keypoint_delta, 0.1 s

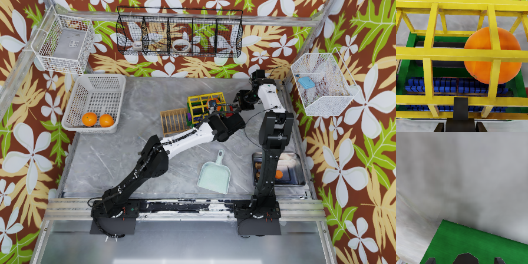R 219 899 665, -43 88 22, 19 32 -93, 45. L 78 836 542, -17 59 79, 98 1 21, 23. Camera 981, 2 87 49, 100 -2 0

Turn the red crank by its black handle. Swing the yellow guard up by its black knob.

R512472492499497507502501499 L497480507494485510503486510
